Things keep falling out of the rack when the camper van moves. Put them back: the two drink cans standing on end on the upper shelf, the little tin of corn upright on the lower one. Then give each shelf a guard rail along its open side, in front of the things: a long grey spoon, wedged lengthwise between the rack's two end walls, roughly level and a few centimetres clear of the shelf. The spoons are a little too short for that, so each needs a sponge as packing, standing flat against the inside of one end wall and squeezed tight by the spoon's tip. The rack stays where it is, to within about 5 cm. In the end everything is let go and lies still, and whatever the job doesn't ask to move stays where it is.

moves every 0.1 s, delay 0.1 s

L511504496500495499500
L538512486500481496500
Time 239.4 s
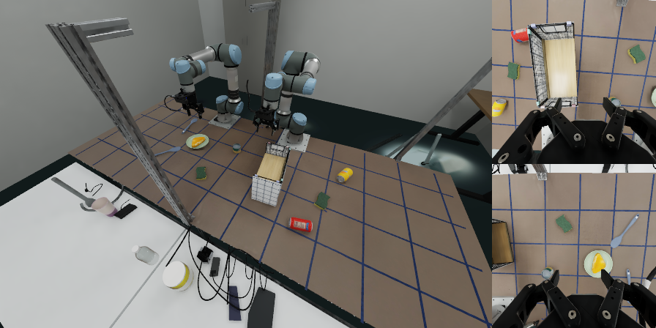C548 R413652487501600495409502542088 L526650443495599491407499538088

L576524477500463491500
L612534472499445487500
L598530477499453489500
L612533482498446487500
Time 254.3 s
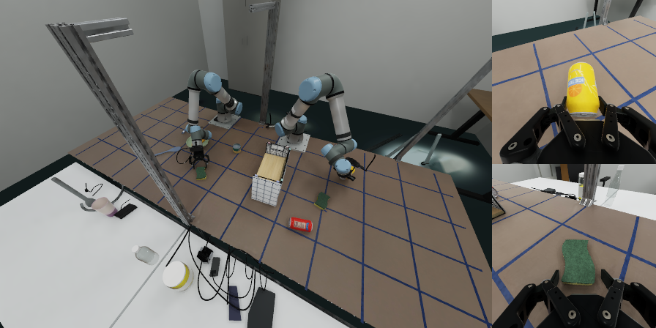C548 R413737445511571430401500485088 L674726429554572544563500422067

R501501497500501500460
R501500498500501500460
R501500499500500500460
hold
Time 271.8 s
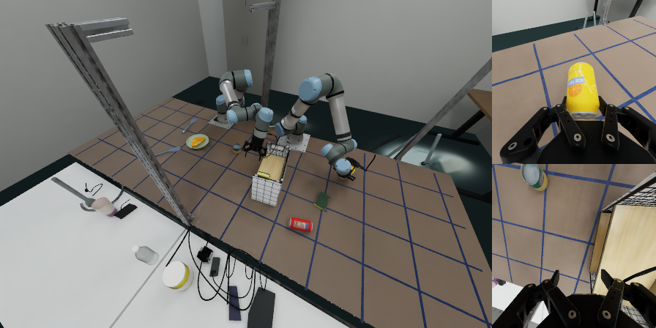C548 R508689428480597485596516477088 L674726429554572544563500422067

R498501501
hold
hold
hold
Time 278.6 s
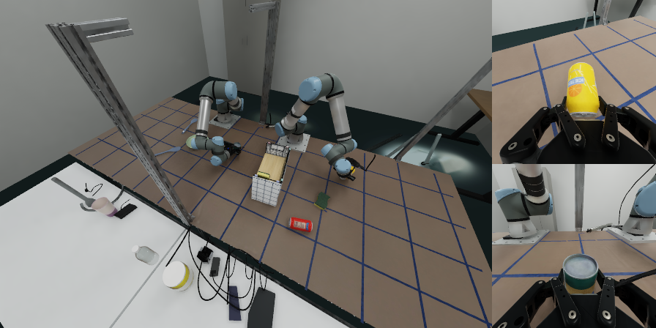C548 R480729504543534584589500454068 L674726429554572544563500422067

R500487499
R500493499
R500496499
R500498499
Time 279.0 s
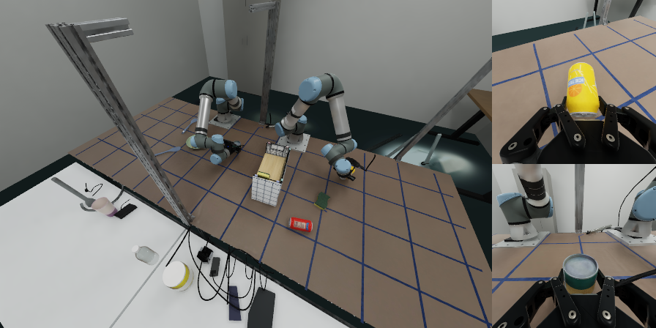C548 R480725504543534584589500454068 L674726429554572544563500422067

hold
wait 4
R501501499499502502490
R504501496496508506490
R509500491493518512490
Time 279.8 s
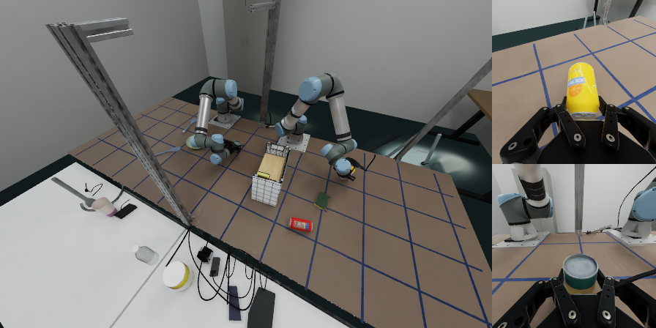C548 R480725504543535583589500453068 L674726429554572544563500422067

R513497486489529517490
R516492479487539520490
R518486475485546521490
R518479473486549518490
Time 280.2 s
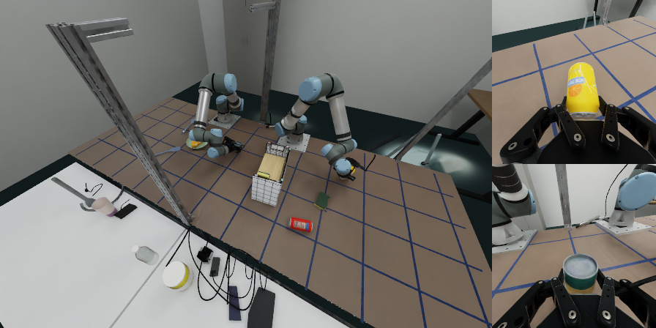C548 R483724501554547570577506436068 L674726429554572544563500422067

R516474474487549514490
R513473477489543510490
R509476483492534506490
R505483489494522503490
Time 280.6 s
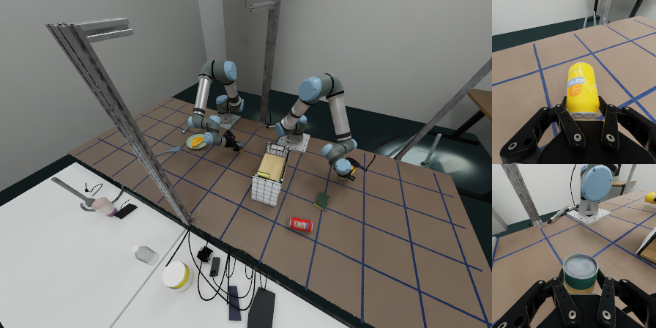C548 R487719494568562539546506411068 L674726429554572544563500422067

R502490494497513501490
R501495497498507500490
R500498499499503500490
hold
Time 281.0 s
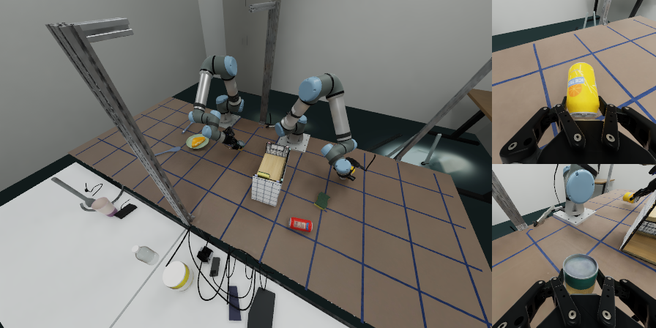C548 R488715492572564527532504405068 L674726429554572544563500422067

hold
hold
hold
R501502496500501500490
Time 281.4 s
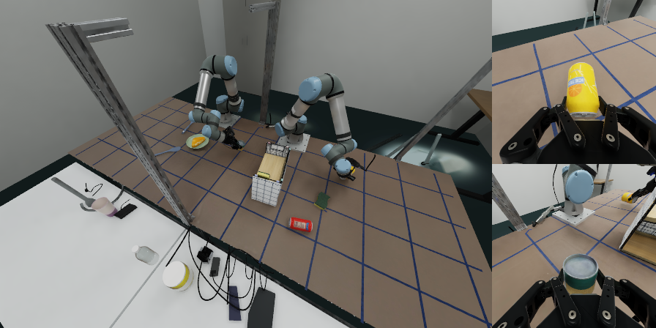C548 R488715492572564526531503405068 L674726429554572544563500422067

R505505484499504500490
R511509465498508500490
R519515444498513500490
R529518424497517498490
R539520408496520496490
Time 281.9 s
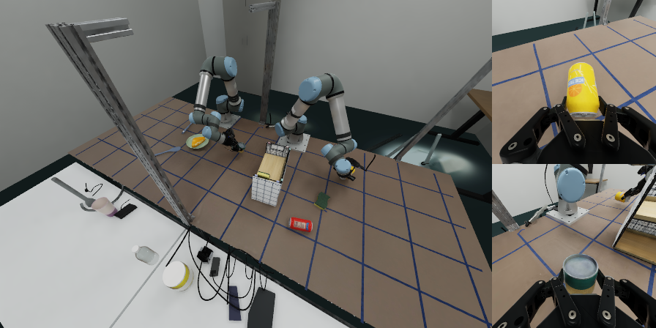C548 R490717485573565520525502403068 L674726429554572544563500422067

R548519398496523493490
R556517395496523489490
R563514399496523486490
R568510407497521483490
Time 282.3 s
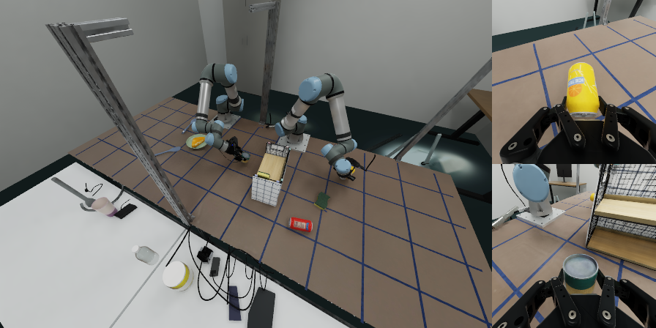C548 R500721461579562504507498400068 L674726429554572544563500422067

R571507420498518481490
R571504436500514479490
R567502452501510479490
R560501467501507481490
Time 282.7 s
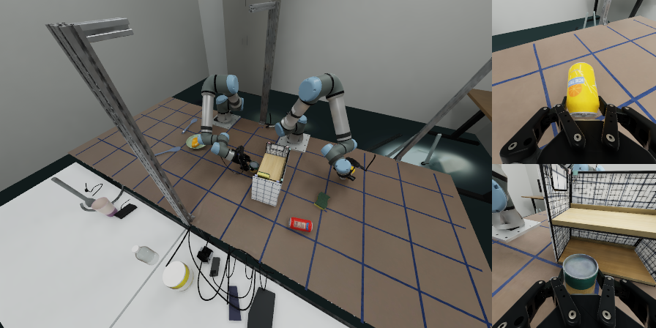C548 R516723441586549489490496401068 L674726429554572544563500422067

R550501479501504484490
R538502488501502488490
R525502494501501492490
R515502497501500495490
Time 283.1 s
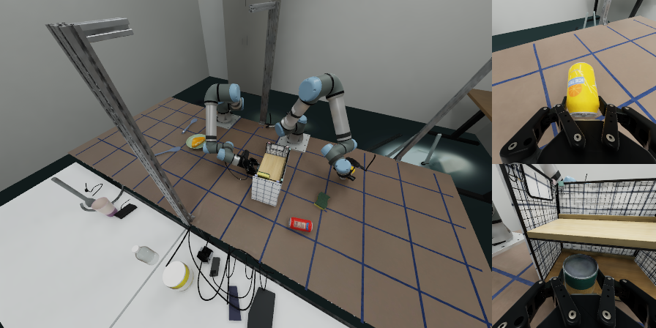C548 R528723434592537485484498401068 L674726429554572544563500422067

R509502499
R505502500
R504502500
R503502500
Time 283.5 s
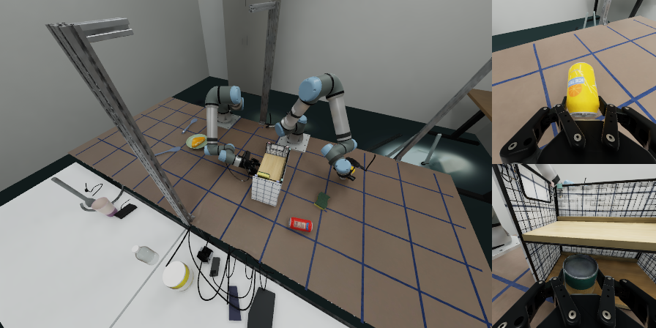C548 R531723433593534485484499401068 L674726429554572544563500422067

R502502500
R501502500
hold
hold
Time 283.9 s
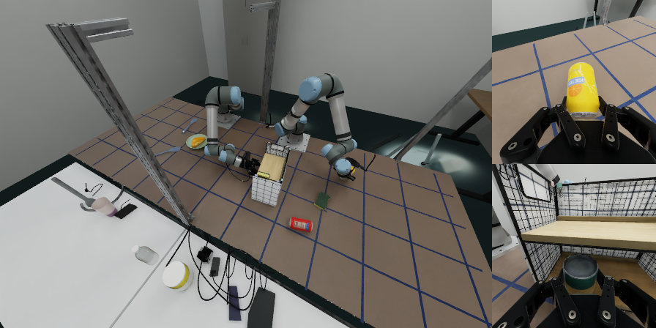C548 R531723433593534485484499401068 L674726429554572544563500422067

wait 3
R505502499
R511503498
R515505497
R518506497
R518506497
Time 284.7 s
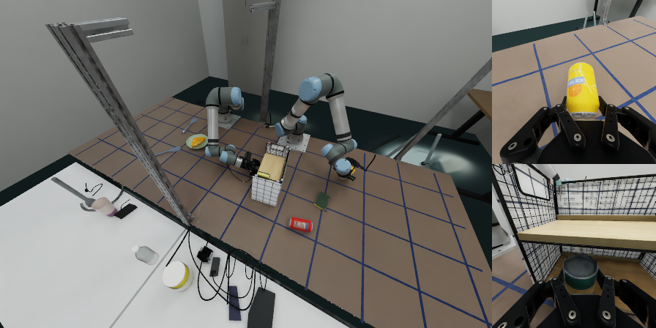C548 R534724433593534485485500401068 L674726429554572544563500422067

R517506497
R516506498
R515505498
R513505498
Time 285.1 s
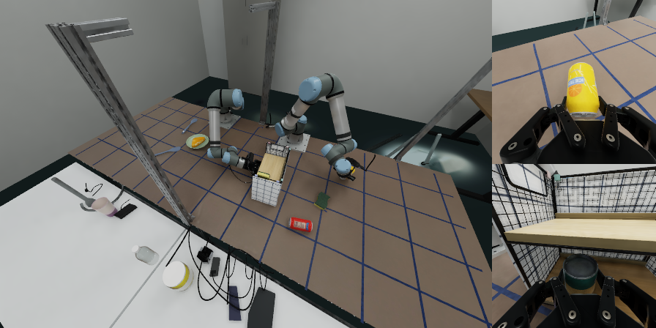C548 R537726433593534485485500401068 L674726429554572544563500422067

R512504498
R511504498
R510503498
R509503498
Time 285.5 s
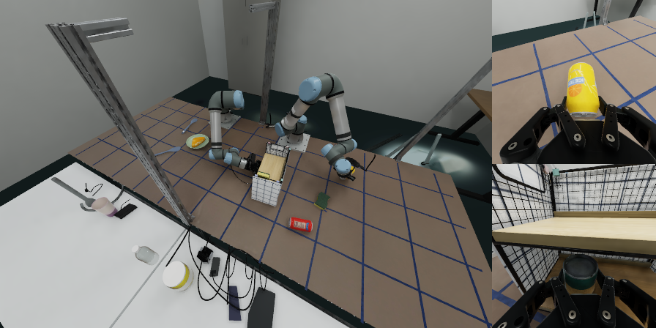C548 R540727432593534485485500401068 L674726429554572544563500422067

R507502499
R506502499
R506502499
R506502499
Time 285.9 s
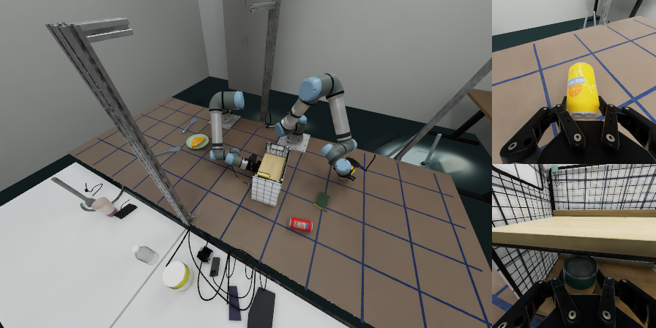C548 R542728432593534485485500401068 L674726429554572544563500422067

R505501499
R505501499
R505501499
R505501499
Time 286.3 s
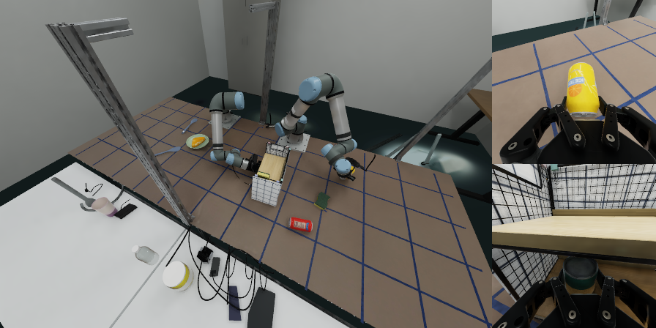C548 R543728432593534485485500401068 L674726429554572544563500422067

R504501499
R504501499
R504501499
R504501499
